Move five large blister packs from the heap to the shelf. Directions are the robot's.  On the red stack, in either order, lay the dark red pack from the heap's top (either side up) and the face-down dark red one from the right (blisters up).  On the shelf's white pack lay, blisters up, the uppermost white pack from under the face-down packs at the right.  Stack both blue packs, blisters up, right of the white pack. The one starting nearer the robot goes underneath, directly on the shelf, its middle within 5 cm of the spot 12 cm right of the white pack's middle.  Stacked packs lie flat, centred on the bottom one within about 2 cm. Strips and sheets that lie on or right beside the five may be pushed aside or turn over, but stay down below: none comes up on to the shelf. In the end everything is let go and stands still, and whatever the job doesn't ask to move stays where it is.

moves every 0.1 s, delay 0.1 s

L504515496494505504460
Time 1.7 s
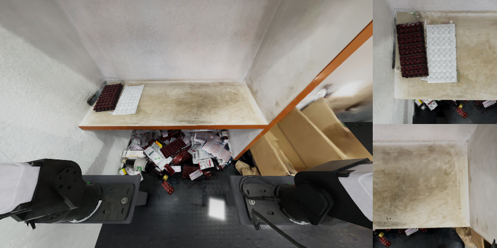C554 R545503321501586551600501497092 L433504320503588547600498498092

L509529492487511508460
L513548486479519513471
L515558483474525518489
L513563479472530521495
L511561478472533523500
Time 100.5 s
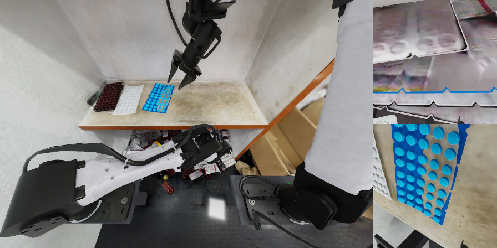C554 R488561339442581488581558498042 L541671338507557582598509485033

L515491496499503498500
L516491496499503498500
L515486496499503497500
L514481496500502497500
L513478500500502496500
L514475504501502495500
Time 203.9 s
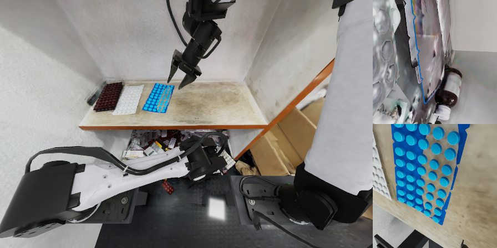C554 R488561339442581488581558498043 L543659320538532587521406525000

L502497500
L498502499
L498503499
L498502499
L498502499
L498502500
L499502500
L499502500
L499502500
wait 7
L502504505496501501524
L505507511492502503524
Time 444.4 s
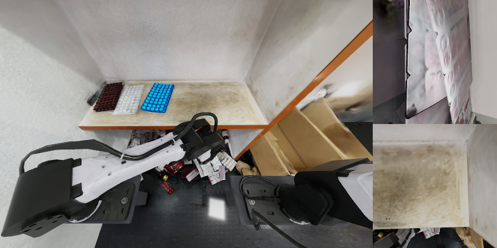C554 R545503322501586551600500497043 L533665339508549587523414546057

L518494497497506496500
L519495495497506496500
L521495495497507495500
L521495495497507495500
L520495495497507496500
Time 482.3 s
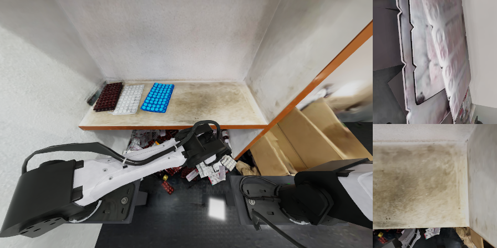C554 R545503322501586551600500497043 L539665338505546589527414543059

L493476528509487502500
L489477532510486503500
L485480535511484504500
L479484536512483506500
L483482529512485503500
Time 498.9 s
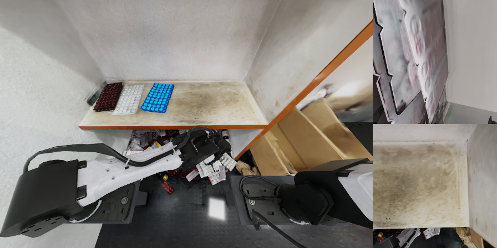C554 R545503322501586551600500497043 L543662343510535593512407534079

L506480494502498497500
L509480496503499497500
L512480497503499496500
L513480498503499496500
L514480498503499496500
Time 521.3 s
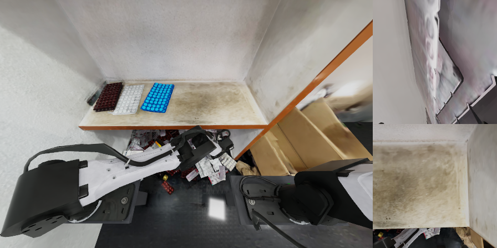C554 R545503322501586551600500497043 L527664343469546583499588452070

L513480510504498494500
L513481509504499495500
L512481509503499496500
L511482509503499497500
L510484508503499497500
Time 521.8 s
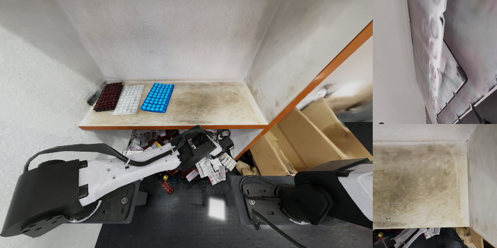C554 R545503322501586551600500497043 L528663343469545583502588453070

L506489505
L503494503
L501498502
hold
hold
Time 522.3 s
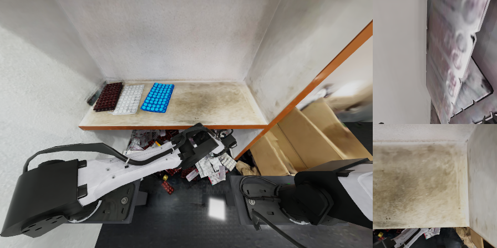C554 R545503322501586551600500497043 L530660345469544584504589455070

hold
hold
L498502499502497494500
L497503498504493487500
L497504498506489478500
L498504498509486471500
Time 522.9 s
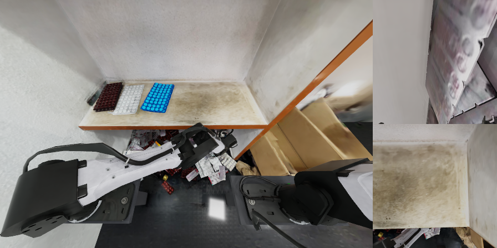C554 R545503322501586551600500497043 L531659345469544584512590457070

L499504499510485467500
L499504499511484465500
L498505498510483464500
L498507498510483464500
L498508497510483463500
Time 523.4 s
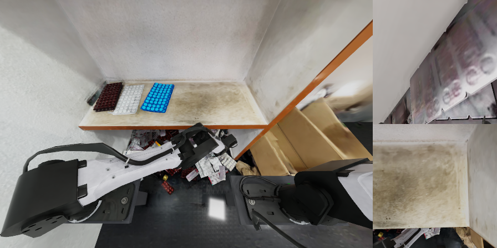C554 R545503322501586551600500497043 L531659346471544585553581476070

L499509497509484463500
L497511497509484463500
L496513496507484464500
L496514496507484463500
L496515496506484462500
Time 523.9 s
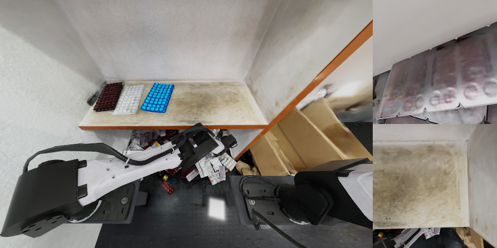C554 R545503322501586551600500497043 L532660346474545586586551500070

L492521496503486467500
L491523497501488470500
L493518499499492479500
L490516498497495490500
L492512498497498496500
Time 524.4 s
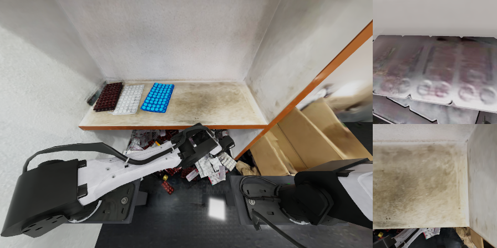C554 R545503322501586551600500497043 L532664345478548585597516516070

L494509498498499498500
L494509498
L494509498
L494508498
L494507498
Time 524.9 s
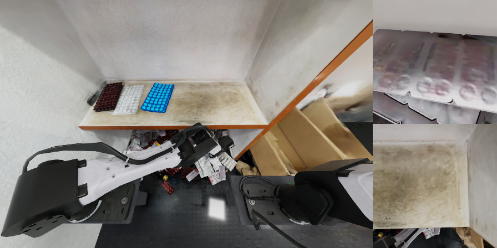C554 R545503322501586551600500497043 L532665345478549584598512518070

L494507498
L495506497
L495506497
L495505497
L495505497
L495505497
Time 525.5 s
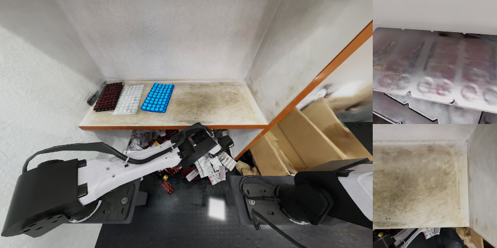C554 R545503322501586551600500497043 L531666345479550584598512518070

L497503499
L498503499
L498502499
L499501499
hold
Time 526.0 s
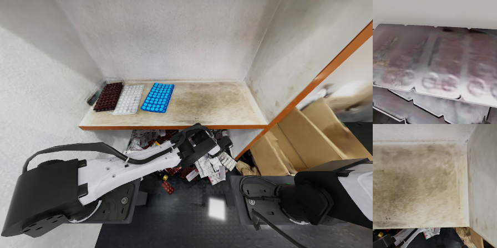C554 R545503322501586551600500497043 L530667344478550583598513518070

hold
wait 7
L502500502499500499520
L503501502498499498520
L503500502498499497510
L504500503500499496500
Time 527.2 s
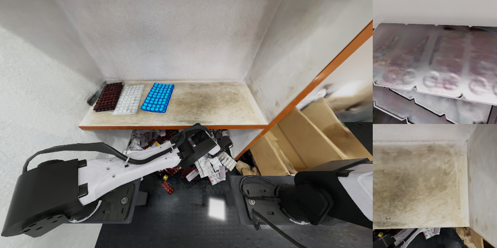C554 R545503322501586551600500497043 L530667344477551583597514518089

L502501502500499497500
L502500502
L501501502
L500502501
hold
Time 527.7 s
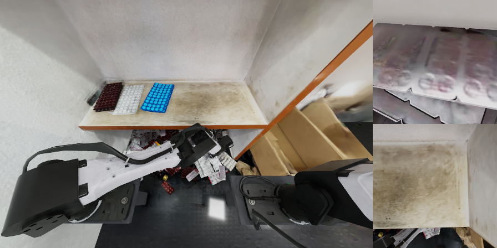C554 R545503322501586551600500497043 L531667345478552583598512518089

hold
hold
hold
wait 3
L500501500
L500503501499502500500
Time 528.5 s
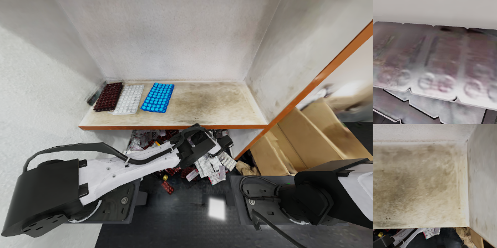C554 R545503322501586551600500497043 L531667345478552583598511519089

L499505501
L498506500498503501500
L497508499498503502500
L496509498497503503500
L496507498498503503500
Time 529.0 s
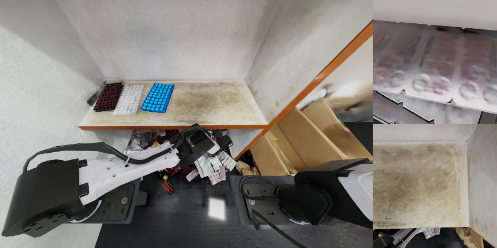C554 R545503322501586551600500497043 L531668346481553583598509517089

L497505499499502502500
L497505498499502502500
L496505497498502503500
L493505497499501503500
L491504497500499503500
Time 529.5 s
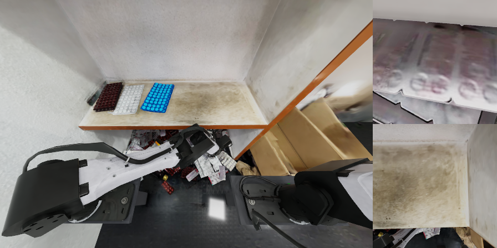C554 R545503322501586551600500497043 L531669346482553583598509516089

L490502497500499503500
L489502496501498503500
L488502494500498503500
L489502494
L490502493499499502500
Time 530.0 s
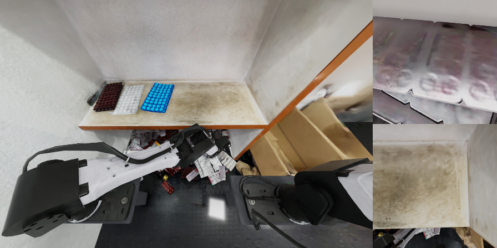C554 R545503322501586551600500497043 L529669345480551584598509518089

L491502492
L492502492499499502500
L492502492
L494502492
L494502491498500502500
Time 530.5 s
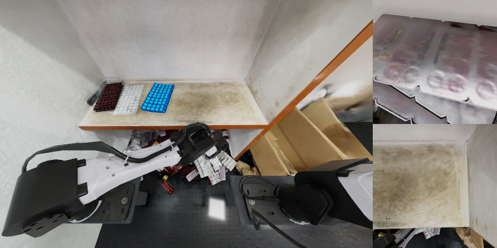C554 R545503322501586551600500497043 L526669344478549584597509520089

L496502492
L499502493
L501502494
L501501495
L501501495
L501502494
